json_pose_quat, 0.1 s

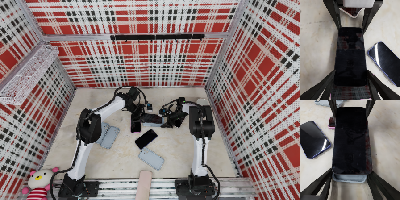R 401 -160 15, 1 76 -65, 100 0 2, 74. L 408 -30 64, -2 -54 -84, -100 1 2, 71. Camera -119 -69 881, 64 -1 -77, -1 -100 0
{"right": {"position": [0.401, -0.160, 0.015], "rotation": [0.292, -0.640, -0.643, -0.303], "gripper": 0.074}, "left": {"position": [0.408, -0.030, 0.064], "rotation": [0.205, 0.678, -0.680, 0.190], "gripper": 0.071}}

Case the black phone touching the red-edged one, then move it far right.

{"right": {"position": [0.401, -0.160, 0.014], "rotation": [0.290, -0.639, -0.645, -0.301], "gripper": 0.063}, "left": {"position": [0.410, -0.037, 0.045], "rotation": [0.197, 0.665, -0.697, 0.185], "gripper": 0.060}}
